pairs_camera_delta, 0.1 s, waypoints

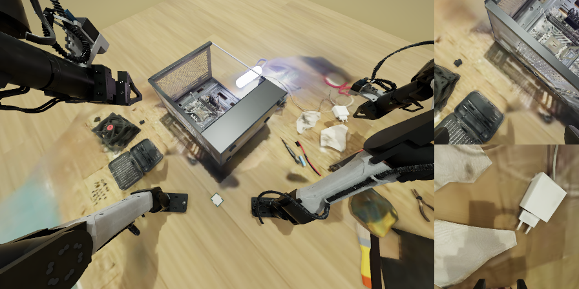R 592 -129 504, 18 13 98, 83 -55 -7, 26. L -250 -127 313, 6 -13 99, 100 6 -5, 94. Camera 561, -2 -35 -94

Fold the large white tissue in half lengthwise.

R: position x=+32 y=+6 z=+26 rotation rx=-0.3 ry=+1.2 rz=-1.4 grip=-1
